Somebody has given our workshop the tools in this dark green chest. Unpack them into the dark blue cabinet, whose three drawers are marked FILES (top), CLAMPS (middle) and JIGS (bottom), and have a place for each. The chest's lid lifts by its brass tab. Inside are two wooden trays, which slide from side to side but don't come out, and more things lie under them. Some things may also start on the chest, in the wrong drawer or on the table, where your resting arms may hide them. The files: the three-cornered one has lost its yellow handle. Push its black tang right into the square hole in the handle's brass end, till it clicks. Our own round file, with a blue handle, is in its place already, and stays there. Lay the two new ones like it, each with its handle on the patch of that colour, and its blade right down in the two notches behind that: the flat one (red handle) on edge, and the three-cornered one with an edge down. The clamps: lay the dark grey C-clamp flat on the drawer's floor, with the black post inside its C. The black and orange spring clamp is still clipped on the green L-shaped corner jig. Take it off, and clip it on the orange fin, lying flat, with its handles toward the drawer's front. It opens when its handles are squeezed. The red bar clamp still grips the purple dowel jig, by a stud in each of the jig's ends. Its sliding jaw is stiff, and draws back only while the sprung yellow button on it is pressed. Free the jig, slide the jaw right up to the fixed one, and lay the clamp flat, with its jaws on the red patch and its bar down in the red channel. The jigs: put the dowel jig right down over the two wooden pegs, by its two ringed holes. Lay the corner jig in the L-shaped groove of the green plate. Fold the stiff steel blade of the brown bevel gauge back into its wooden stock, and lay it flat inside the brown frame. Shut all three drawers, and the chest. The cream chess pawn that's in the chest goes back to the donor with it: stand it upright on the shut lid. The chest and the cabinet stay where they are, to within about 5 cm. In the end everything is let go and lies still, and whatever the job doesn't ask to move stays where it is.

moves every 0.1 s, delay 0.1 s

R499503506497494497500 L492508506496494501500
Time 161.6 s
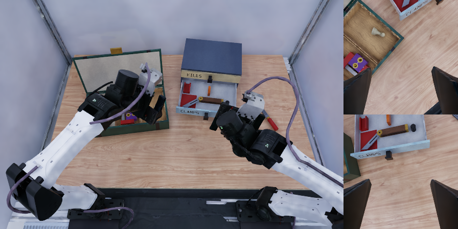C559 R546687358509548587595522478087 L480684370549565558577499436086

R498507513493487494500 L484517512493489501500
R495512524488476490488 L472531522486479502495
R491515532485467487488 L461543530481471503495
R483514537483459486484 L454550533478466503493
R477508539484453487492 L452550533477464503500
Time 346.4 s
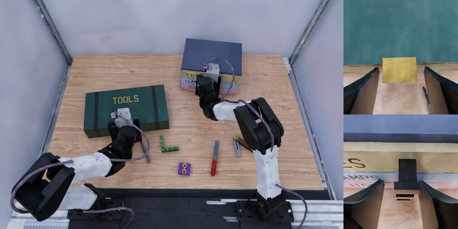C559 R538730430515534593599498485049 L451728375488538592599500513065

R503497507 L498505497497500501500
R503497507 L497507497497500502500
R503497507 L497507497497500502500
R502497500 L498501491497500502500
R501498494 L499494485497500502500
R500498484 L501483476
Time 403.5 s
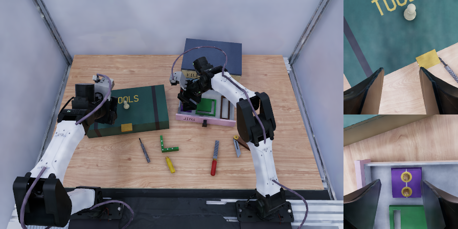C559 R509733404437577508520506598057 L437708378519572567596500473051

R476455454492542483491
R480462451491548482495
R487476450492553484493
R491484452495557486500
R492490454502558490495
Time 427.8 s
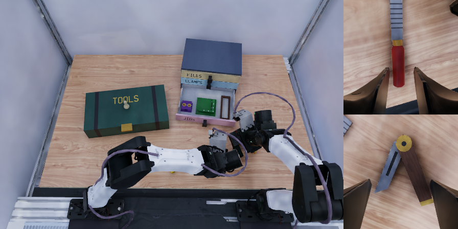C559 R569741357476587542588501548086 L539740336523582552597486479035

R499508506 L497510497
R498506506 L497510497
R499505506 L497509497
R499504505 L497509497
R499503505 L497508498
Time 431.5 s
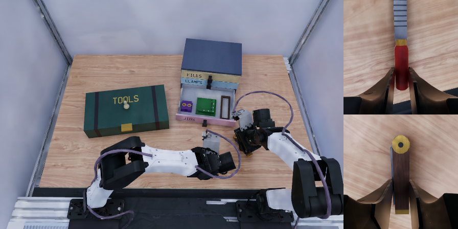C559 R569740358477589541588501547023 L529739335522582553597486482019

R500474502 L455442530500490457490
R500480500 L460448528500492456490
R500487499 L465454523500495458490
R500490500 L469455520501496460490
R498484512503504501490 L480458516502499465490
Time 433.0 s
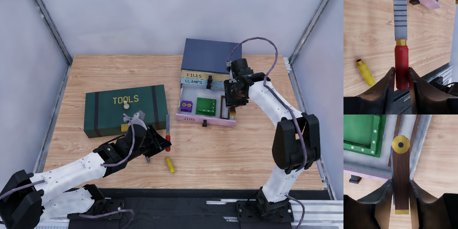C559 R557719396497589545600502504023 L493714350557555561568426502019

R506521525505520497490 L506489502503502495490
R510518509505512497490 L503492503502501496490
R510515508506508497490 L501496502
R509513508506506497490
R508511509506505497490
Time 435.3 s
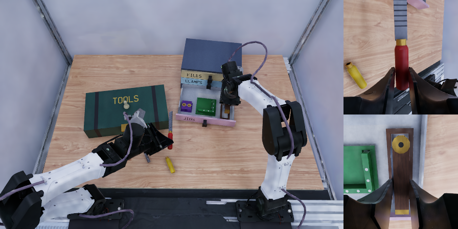C559 R557731404509588547599499484023 L495711350562550561563422499019

R499511500
R498507503502499502490
R498508503
R498510502
R498507502
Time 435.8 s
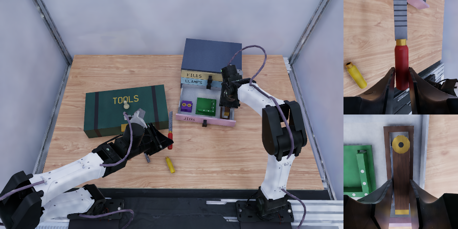C559 R557735404509587548599500483023 L495711350562550561563422499019

R498506503
R498507502
R498507501
R499507500
R499506499
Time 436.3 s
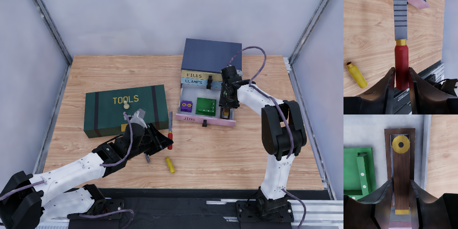C559 R557736405508587549599500483023 L494711350562550561563423499019

R499504499
R499504499
R499504499
R499504499
R499503499
R499502499
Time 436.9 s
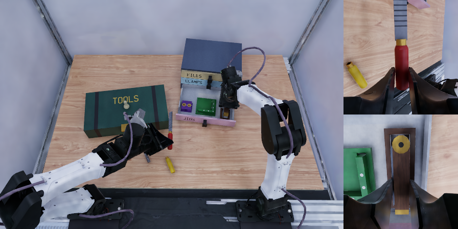C559 R557737404508587549599500483023 L494711350562550560563423499019

hold
hold
hold
hold
hold
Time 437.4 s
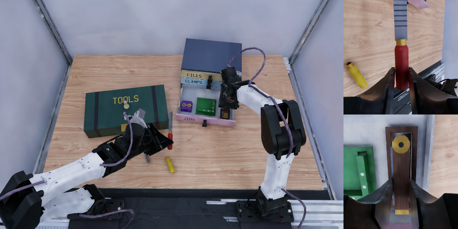C559 R557737404507587549599501484023 L494711350562550560563423499019

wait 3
R502500502501500500490
R504500503
R503500503
R502500502
R499503500
R497506498499500500490
R498506498
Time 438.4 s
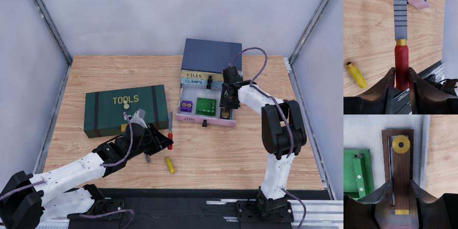C559 R558737405507587549599501484023 L494711350562550560563423499019

R497505499
R497504499
R497503499
R497503499
R497502499
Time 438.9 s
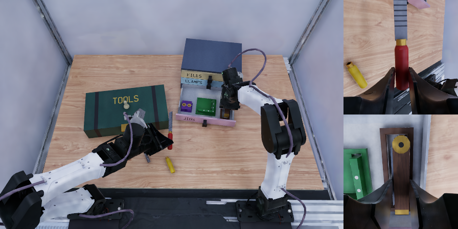C559 R558739404507587548599501484023 L494711350562550560563423499019

R497502500
R497502499
R497502499
R497502499
R497502499
R498502500
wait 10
R499501499
R499501498
R499501497
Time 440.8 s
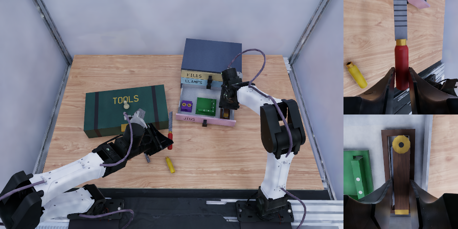C559 R558739405507587549599501483023 L494711350562550560563423499019

R498501497
R498501497
R498501497
R497501497
R497501497
R497501497
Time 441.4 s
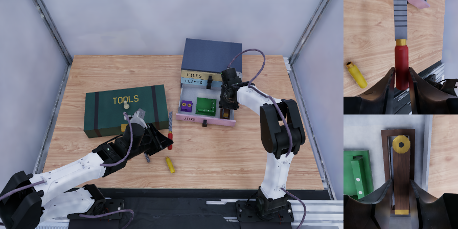C559 R558739405508587549598501483023 L494711350562550560563423499019

R497501497
R498501497
R498501497
R498501497
R498501497
R498501497
R499501497
R499501497
R499501497
R499501497
R499501497
R499501497
R499501497
R498501496
R498501496
R498501495
R498501495
R498502495
R498502495
R498502495
R498502495
R498502495
R498502495
R498502495
R498502495
R498502495
R498501495
R498502495
R499502495
R499502495
R499502495
R498501494
R498501493
R498501492
R500501493
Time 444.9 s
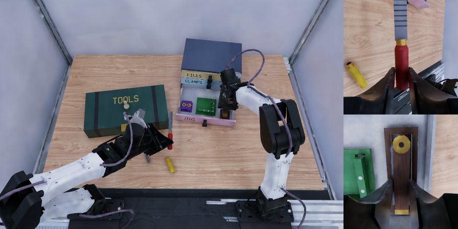C559 R557739405508587549598501483023 L494711350562550560563423499019

R502501493
R502501493
R502501493
R502501493
R502501493
R502501493
R502501494
R502501494
R502501495
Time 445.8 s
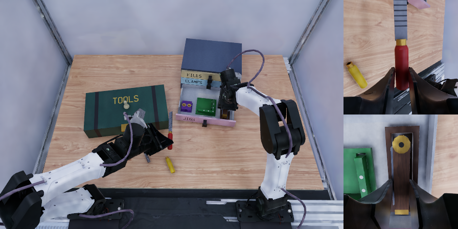C559 R556739404507587549598502483023 L494711350562550560563423499019

R502501495
R502501495
R502501495
R502500496
R502500497
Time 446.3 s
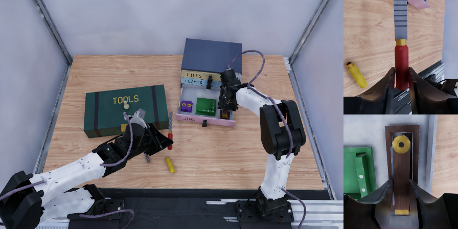C559 R556739404507586550598502483023 L494711350562550560563423499019

R502500497
R501500497
R502500497
R502500497
R501500497
R501500497
R501500497
R501500497
R501500497
R501500497499500499514
R501500497499500499506
R501500498499500499505
R504499504
R506493518506502500500
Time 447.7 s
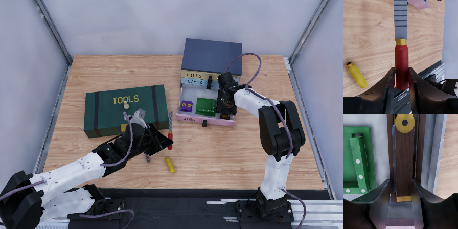C559 R555741398507590544599500485029 L494711350562550560563423499019

R504493518506502501500
R505493517506502500500
R506493516506502500500
R507493516506502500500
R507494515506501500500
R508494515506501500500
R509494515506501500500
R510493515506501499500
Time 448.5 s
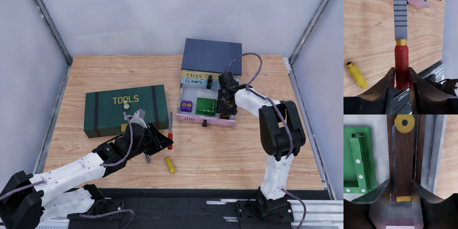C559 R555741399506590544599501485029 L494711350562550560563423499019

R510494514506502499500
R510494514506502498500
R510494514506502498500
R510494514506502498500
R510494514506502498500
R509494513506501497500
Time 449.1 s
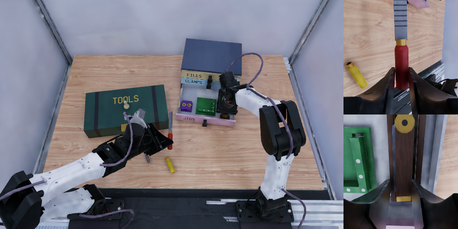C559 R555741399504590544599503485029 L494711350562550560563423499019

R509494513506502497500
R509494512505502497500
R508494510505502497500
R508495507503502497500
R507496505502502497500
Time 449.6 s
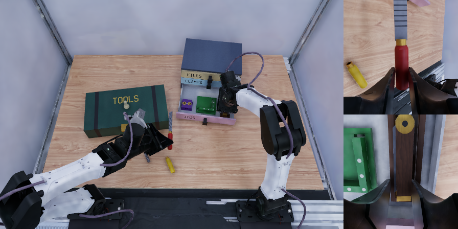C559 R555741401504588547599503486029 L494711350562550560563423499019

R507497503501502497500
R507497502501502497500
R506497502501502497500
R506497502501502497500
R506497502501502497500
R506497502501502497500
R506497502501502497500
R506497502501502497500
R506497502501502497500
R506497502501502497500
R504492501501502497500
R501488499501502497500
R502488502503502497500
R502488505505501497500
R502489509508501496505
R503489513510501496505
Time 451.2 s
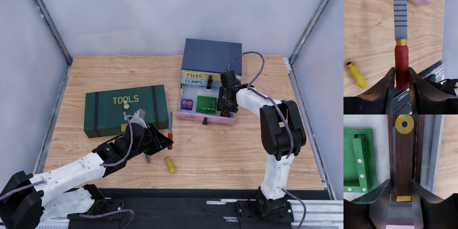C559 R556740402505588548599503485029 L494711350562550560563423499019

R503489513511500496500
R501493507508499497505
R485498502506495502500
R484500501506495502500
R484500499504495503500
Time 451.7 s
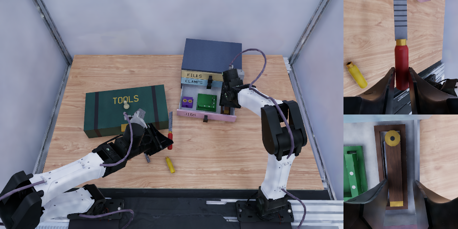C559 R561737409514580558598497481036 L494711350562550560563423499019

R484502495502495503500
R485504492500494503500
R485505490499494504500
R485505489498494504500
R485506487497495504500
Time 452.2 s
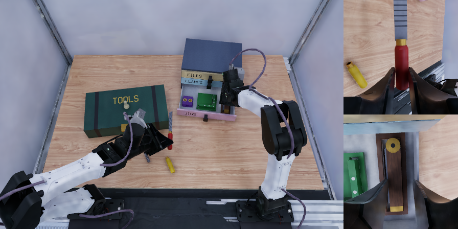C559 R561737411515577562598497481036 L494711350562550560563423499019

R485506486497495504500
R485506486497495504500
R485506486497495504500
R485506486496495504484
R486507487495495504484
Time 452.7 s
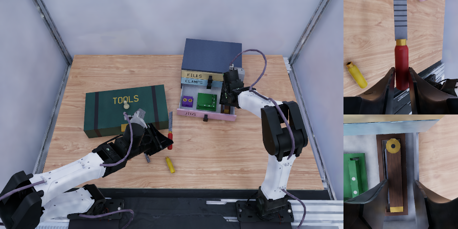C559 R562737411515576564598497481034 L494711350562550560563423499019

R485506489495495504488
R484506493496495505500
R484506494496496505500
R486506495497496505500
R488506495497497504500
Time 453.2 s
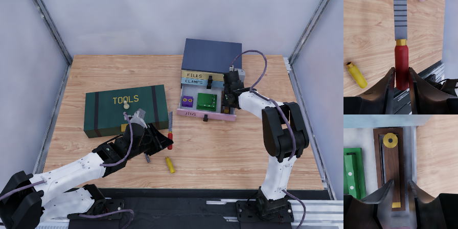C559 R562737409515577562598496482020 L494711350562550560563423499019

R489505496497497503513
R491505496498498503513
R493505497498498502510
R497505499
R502501504
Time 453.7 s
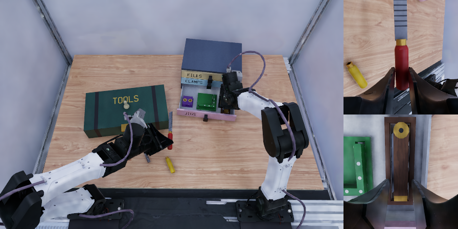C559 R558738407508580560599499487033 L494711350562550560563423499019

R504499508503503499500
R504499508503503499500
R504499508503503499500
R504499508503502499500
R503497507503502499500
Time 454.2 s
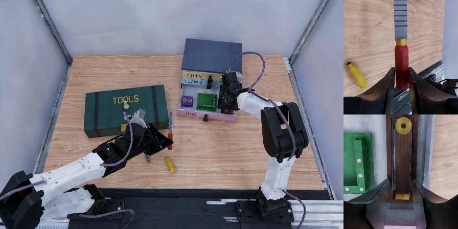C559 R558739406508581559599500487033 L494711350562550560563423499019

R502496507503501499500
R502496505
R501497504
R500497503
R500498502
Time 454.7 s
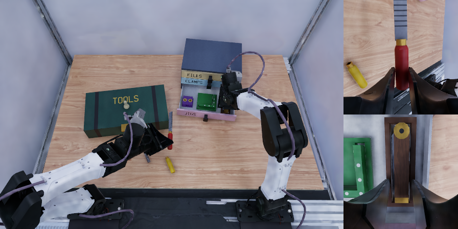C559 R558738408509579560599499485033 L494711350562550560563423499019

R500498501
hold
R500498501
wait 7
R500495500
R500489500
R499472499500500500512
R499457496500500499512
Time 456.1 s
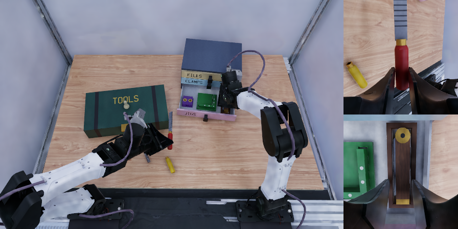C559 R558737409509578561599500485034 L494711350562550560563423499019

R489446484507500498513
R478438473515500497505
R466447458522500496500
R456464449525500496500
R456485447527502496500
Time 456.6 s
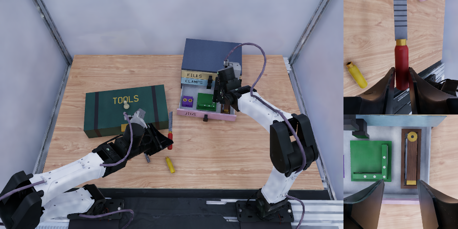C559 R550719403509568572599499488048 L494711350562550560563423499019

R459496451528505496500
R468503461528506498500
R475504471528507500500
R491509488523508502500
R501513500517509503500
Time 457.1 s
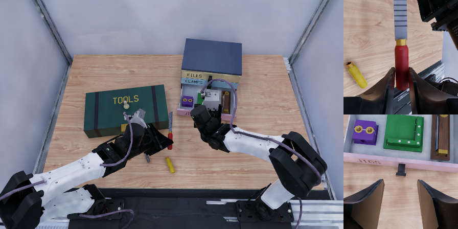C559 R532722383508546588600494494048 L494711350562550560563423499019

R506522507512508503500
R507530505508505502500
R507533502506503501500
R506532501506502501500
R506525504505502500500
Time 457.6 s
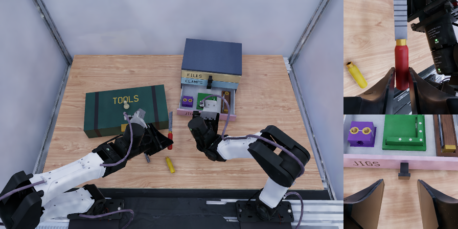C559 R531732385512536592599498488048 L494711350562550560563423499019

R507520506505502500500
R508512507504502500500
R509508507503502500500
R509507504
R508506502
